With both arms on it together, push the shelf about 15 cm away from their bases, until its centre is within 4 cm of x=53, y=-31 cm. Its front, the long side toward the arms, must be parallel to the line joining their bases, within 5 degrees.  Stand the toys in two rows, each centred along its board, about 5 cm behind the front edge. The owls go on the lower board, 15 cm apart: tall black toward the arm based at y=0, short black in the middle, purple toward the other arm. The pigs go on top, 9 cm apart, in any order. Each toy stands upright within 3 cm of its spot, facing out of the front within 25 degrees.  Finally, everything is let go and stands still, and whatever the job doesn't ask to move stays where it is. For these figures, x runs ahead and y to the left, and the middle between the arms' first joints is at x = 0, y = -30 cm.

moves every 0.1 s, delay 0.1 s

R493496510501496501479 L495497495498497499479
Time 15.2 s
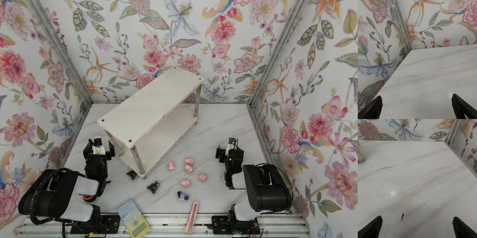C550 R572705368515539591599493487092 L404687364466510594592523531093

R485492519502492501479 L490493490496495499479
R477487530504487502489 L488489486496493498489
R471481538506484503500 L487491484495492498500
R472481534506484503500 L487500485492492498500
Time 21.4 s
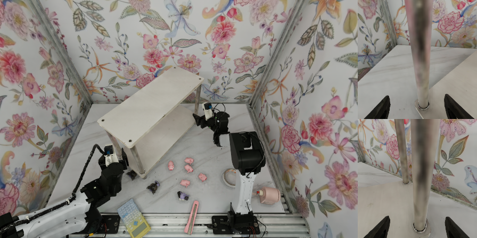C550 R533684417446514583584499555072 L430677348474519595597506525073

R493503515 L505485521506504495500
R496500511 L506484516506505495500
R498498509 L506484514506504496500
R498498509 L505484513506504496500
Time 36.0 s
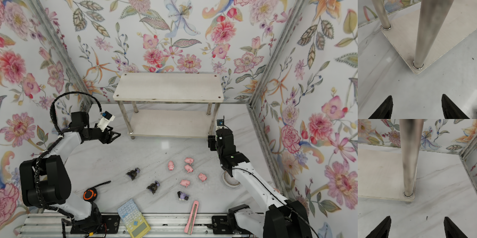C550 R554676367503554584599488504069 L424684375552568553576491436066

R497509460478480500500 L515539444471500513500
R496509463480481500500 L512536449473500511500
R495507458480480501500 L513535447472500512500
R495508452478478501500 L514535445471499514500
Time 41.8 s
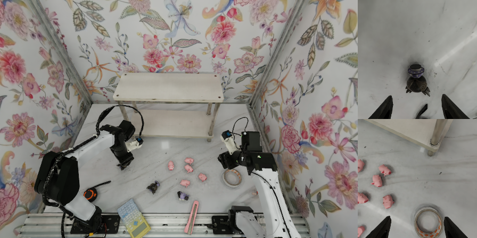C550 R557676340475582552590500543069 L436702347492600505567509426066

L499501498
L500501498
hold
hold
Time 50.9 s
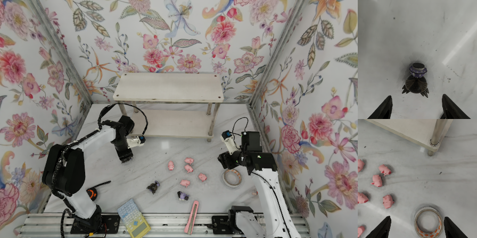C550 R558676340475582552590500543069 L436703353496600503554505416067

L498494488498469497500
L498495488498469497500
L498496486498468497500
L498497486497468498500
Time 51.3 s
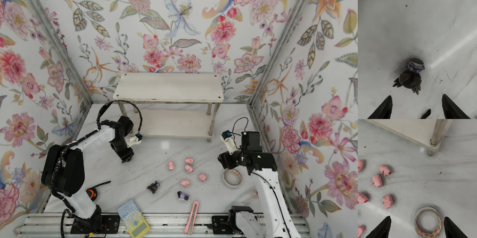C550 R558676340475582552590500543069 L435703352498600500575502434067

L498498486497468498500
L497499487497468498500
L497499487496468498500
L497499487496468498500
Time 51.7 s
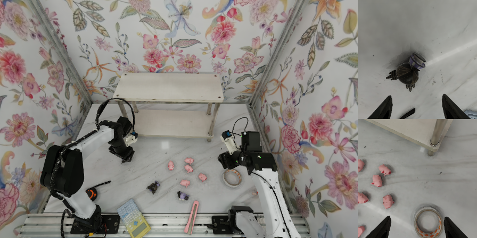C550 R558676340475582552590500543069 L435703350500600497591499458067

L498498488496469498500
L498498489496469498500
L498498490496469499500
L498498492496469499500
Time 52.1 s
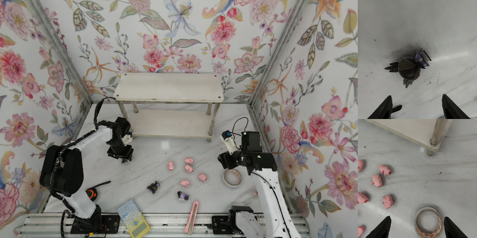C550 R558676340475582552590500543069 L435703349504600494599496486067

L498499493495469498500
L498499494495468498500
L499499496495468498500
L499499497495469498500
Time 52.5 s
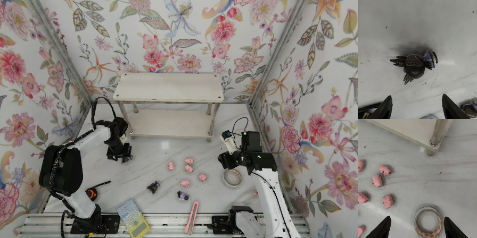C550 R558676340475582552590500543069 L434703349507599493599494515067

L500499498495469498500
L500499500494469498500
L500500501494469498500
L500500502494469498500
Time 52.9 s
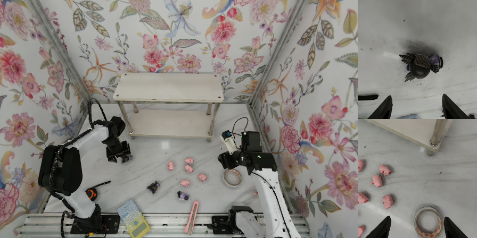C550 R558676340475582552590500543069 L434703350512599493590492542067

L500500501494469498500
L500499502494469498500
L501499503494469498500
L501499504494469498500
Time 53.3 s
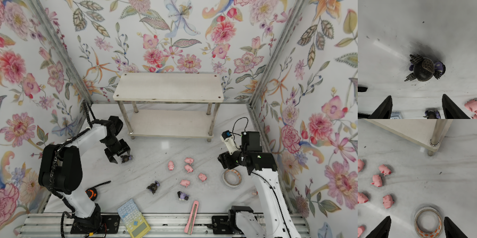C550 R558676340475582552590500543069 L433703351516598492574493566067

L501500503494469498500
L500500504494469498500
L500500505494469498500
L501500506494469498500
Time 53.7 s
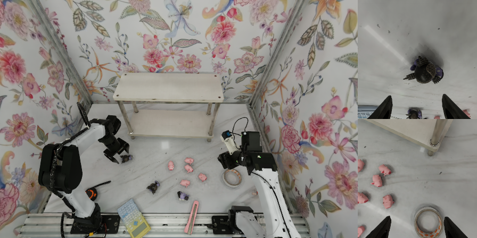C550 R558676340475582552590500543069 L432703352520598493553496585067

L501500507494469498500
L501499507494469498500
L500499507494469498500
L500499507494469498500
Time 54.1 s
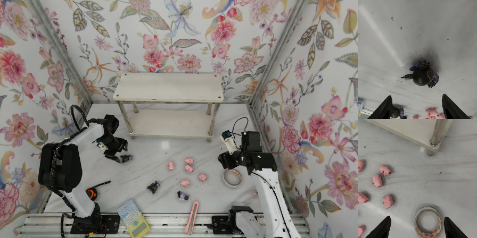C550 R558676340475582552590500543069 L432703354523597494527499596067

L500499507493469497500
L501499507493469497500
L501498507493469497500
L501498507493469497500
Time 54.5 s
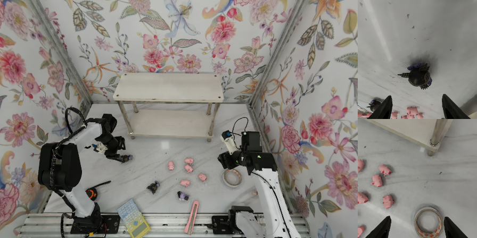C550 R558676340475582552590500543069 L431703356527596497499504600067

L500498507493469497500
L501499506495477497500
L501500503496485498500
L502500501497491499500
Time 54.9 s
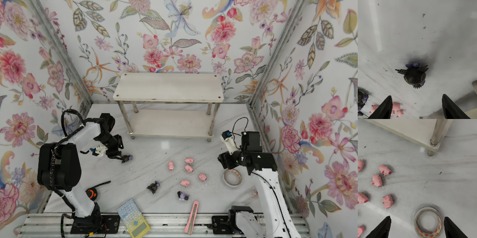C550 R558676340475582552590500543069 L430702357529596499476508597067

L502500500498495499500
L502500500498496499500
L502500500498497499500
hold
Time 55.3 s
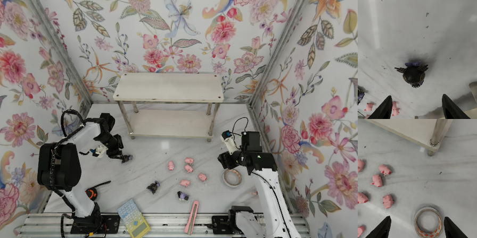C550 R558676340475582552590500543069 L430702357529596500473509596067

hold
hold
hold
hold
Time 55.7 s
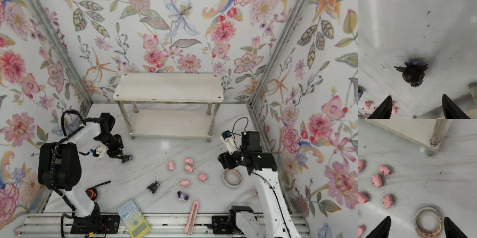C550 R558676340475582552590500543069 L431702358530595499471509595067

L501505498493500498500
L502510497486499495500
L503515497480499493500
L504516493478499492500
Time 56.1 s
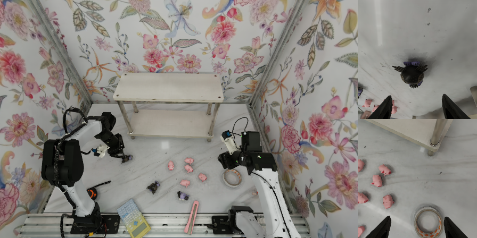C550 R558676340475582552590500543069 L431705360533594491470519594067

L506515489483500494500
L508514485490500496500
L508511485495501498500
L508513486497501499500
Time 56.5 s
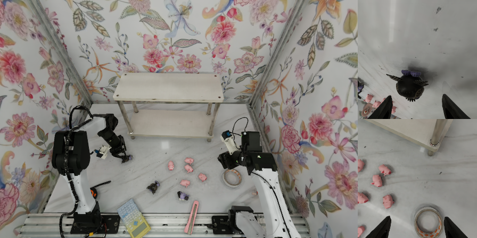C550 R558676340475582552590500543069 L432710358537591479470533590067

L506509491
L505506494
L503503496499500499495
L502503495499500499495
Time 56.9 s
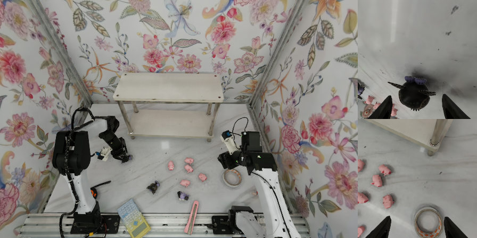C550 R558676340475582552590500543069 L433712357537590479470533590066

L502503494498500499492
L502503494498501500492
L501502494498501500492
L501502495499501500492
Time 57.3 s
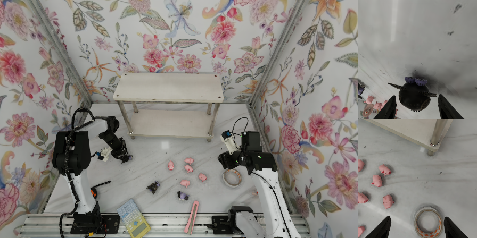C550 R558676340475582552590500543069 L433713357538590479471534590054

L501501496499500500492
L501500498500500500492
L500499501501500500492
L500499501501500500492
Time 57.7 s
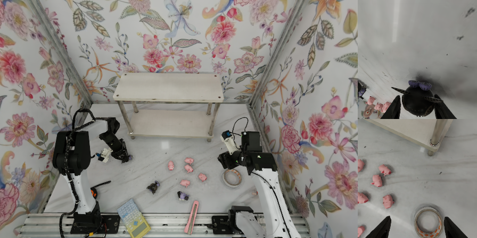C550 R558676340475582552590500543069 L434713356537590477471535589042

L500498501501500500492
L500498501500500500492
L500498501500500500492
L500498501500500500495
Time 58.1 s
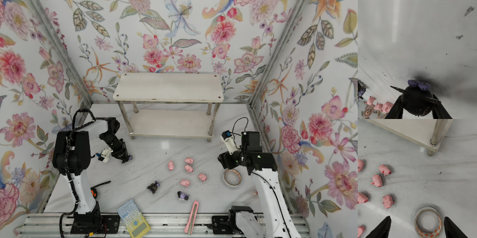C550 R558676340475582552590500543069 L434713356537590477471535589038

L500498501500500500506
L500495501
L500492501
L500484501
L500477501
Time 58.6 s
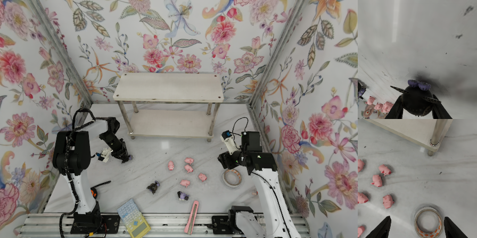C550 R558676340475582552590500543069 L434713356537590477471535589038

L500470500
L500464499
L500471497
L499480496
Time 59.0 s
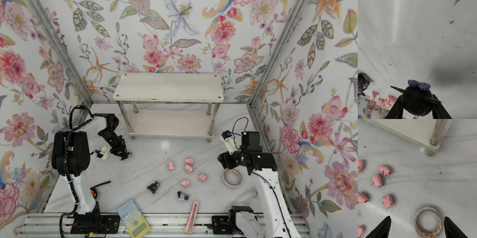C550 R558676340475582552590500543069 L434705358537590479471533590038

L499490494
L499493496
L499494498
L500494498
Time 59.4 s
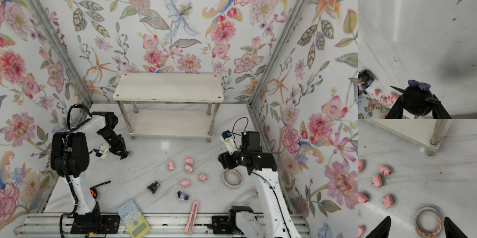C550 R558676340475582552590500543069 L434704356537590477471535589038

L500494500
L500495501
L500496501
hold
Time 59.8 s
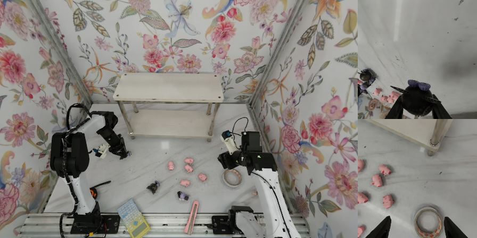C550 R558676340475582552590500543069 L434703356537590477471535589038

hold
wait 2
L499500502506506498500
L498500504511512496500
L497500506516518495500
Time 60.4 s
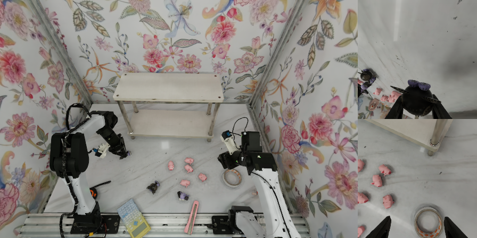C550 R558676340475582552590500543069 L434702356538590479474532591038

L497502506518521494500
L496504508519522494500
L496504509519522494500
L496504509520523494500
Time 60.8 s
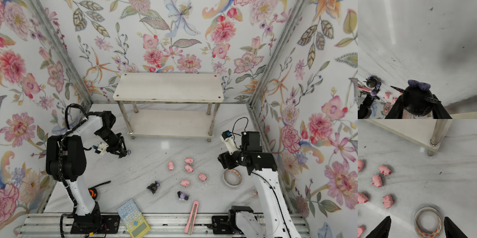C550 R558676340475582552590500543069 L433700357539591485494518598038

L496504510521523494500
L496504509521523494500
L497503511522523494500
L498503511523523495500
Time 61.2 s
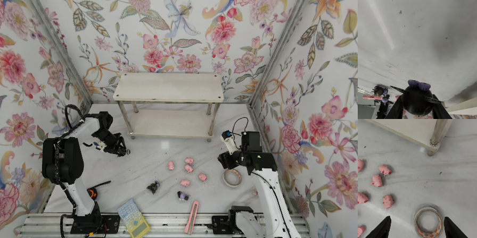C550 R558676340475582552590500543069 L432700358543590492515501599038

L498503511523523495500
L498502511523523495500
L498502512523523495500
L498502512524523495500
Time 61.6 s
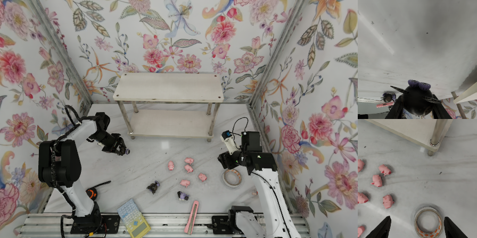C550 R558676340475582552590500543069 L432700359547588499535482592038

L499502512524524495500
L499501512525524495500
L500501512525523495500
L500501511525523496500
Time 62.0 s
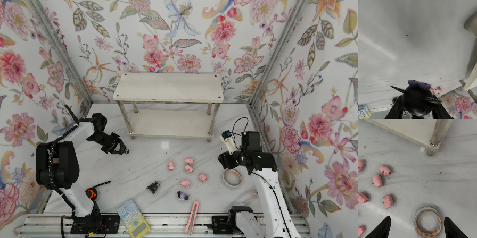C550 R558676340475582552590500543069 L432699360552585505551464578038

L501500511526523496500
L501500511527523496500
L500500511527523495500
L500500510527522495500
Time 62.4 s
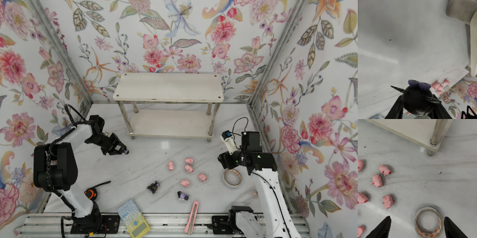C550 R558676340475582552590500543069 L432699360557581509563449559038

L501500510528522496500
L502500508528522496500
L502499508529522495500
L501499507530522495500
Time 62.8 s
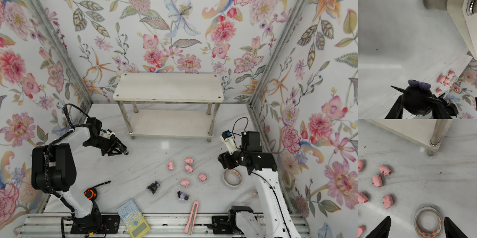C550 R558676340475582552590500543069 L432699360564576513569436535038

L502500506530521495500
L503499505530521495500
L504498505531521495500
L504498506532520495500
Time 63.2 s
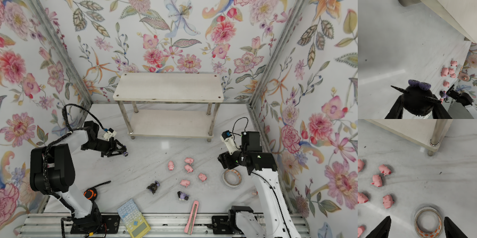C550 R558676340475582552590500543069 L432699359570569516569428508038

L505498505532520495500
L506498506532520495500
L507497507533520495500
L508498507532520496500
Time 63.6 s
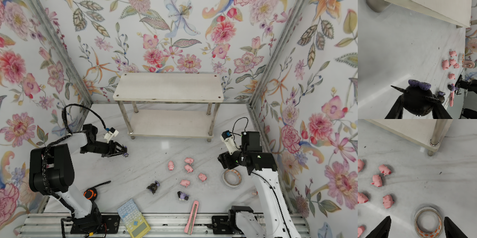C550 R558676340475582552590500543069 L434699358576562518565426480038

L509500507532519496500
L510501508531519496500
L512503508530519496500
L513504509530519496500
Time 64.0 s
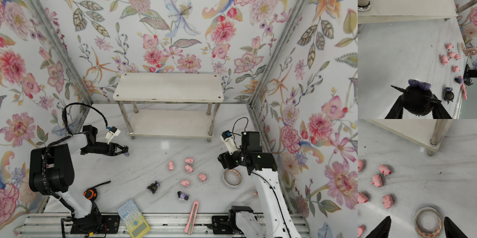C550 R558676340475582552590500543069 L436698358581555520557433452038

L514505509530519496500
L516504509530519496500
L517504510530519496500
L517503511531519496500
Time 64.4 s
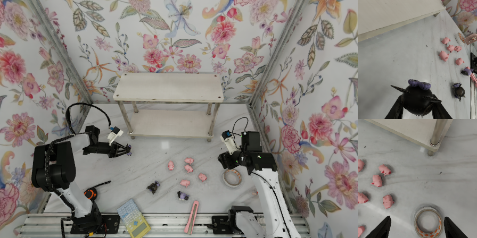C550 R558676340475582552590500543069 L439699359585550517546446430038

L517503512531518496500
L517501514532518496500
L518500515533518496500
L518501515533518496500
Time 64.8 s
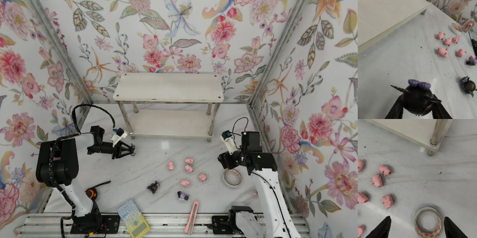C550 R558676340475582552590500543069 L444700360589545513531463413038

L519502514532517495500
L519504514532517495500
L520505513532517494500
L518510512530515494500
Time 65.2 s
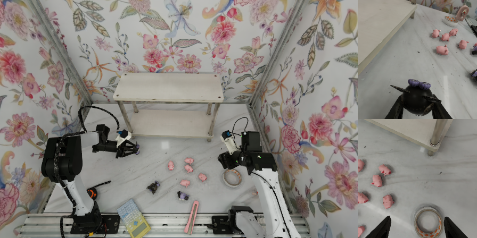C550 R558676340475582552590500543069 L449701362591540508516485402038

L516513510526513494500
L511512509521509494500
L507512508515506495500
L505510507512504495500
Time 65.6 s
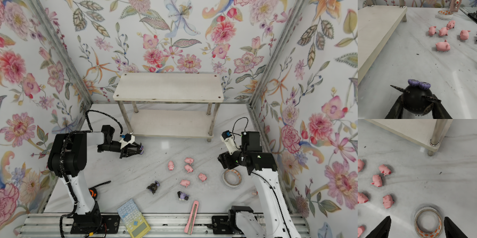C550 R558676340475582552590500543069 L452705363593537506506501400038

L504511506509502496500
L504512505507502496500
L504513503505502496500
L504515500503502496500
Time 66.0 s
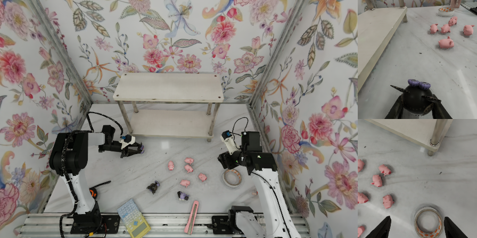C550 R558676340475582552590500543069 L452707364593537507505505400038

L504515500503502496500
L504511500504502496500
L504509499504502496500
L504507499503502496500
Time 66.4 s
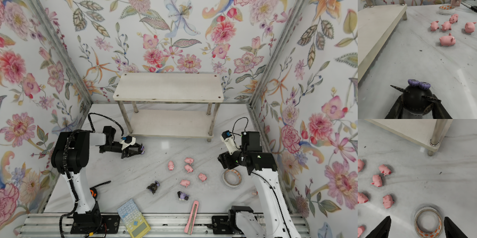C550 R558676340475582552590500543069 L452709365593537507505506400038

L504507498503502496500
L503507498503502496500
L504507498503502496500
L503506498502501496500
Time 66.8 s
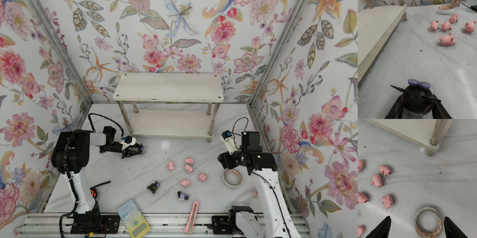C550 R558676340475582552590500543069 L453710364593536506504506400038

L502503499502501497500
hold
hold
hold
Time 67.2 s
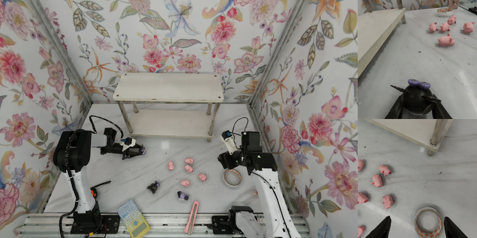C550 R558676340475582552590500543069 L453710364594532506504508400038

hold
hold
R487503507501496502495 L500501500499499501529
R474507514501492504495 L500501500499499501529
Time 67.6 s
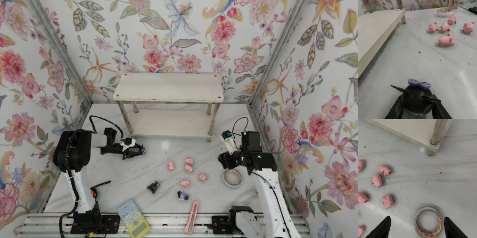C550 R557676340475582552590500543068 L453710364594532506504509400049

R462510520502489506500 L498500500499499501517
R458512523503488507500 L496499500
R458510524505489508500 L495498500
R470503520505493507500 L496498501
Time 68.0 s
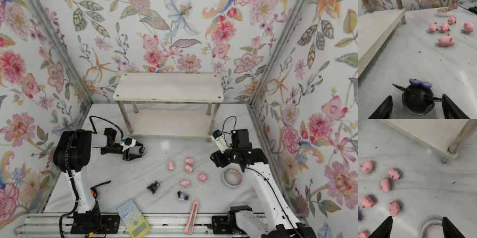C550 R546681344465581548584504555065 L453710364594532506504508400066

R469503520505493507500 L495497501
R465503520506492508500 L493496502
R458507520505490508500 L492495502
R455509519505489509500 L490493503
